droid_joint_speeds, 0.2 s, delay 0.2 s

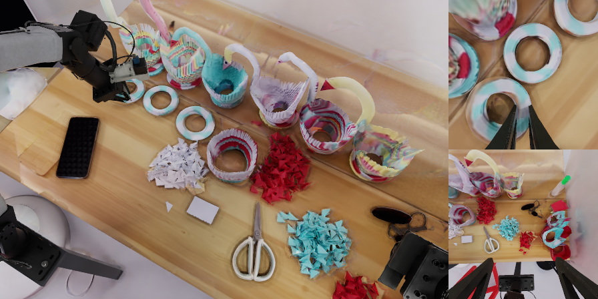R joints -14 78 99 -85 -6 -11, 275 -360 320, 46 -1 -89, -3 -100 0, 92. L joints 9 120 80 -40 21 57, 425 318 25, 23 -32 -92, -77 -64 4, 18. Camera 112 -144 778, 36 20 -91, 48 -88 0

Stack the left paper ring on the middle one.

[0.00, 0.00, 0.00, 0.00, 0.00, 0.00, 0.00, -0.33, -0.04, 0.00, 0.05, -0.07, -0.33, 0.85]
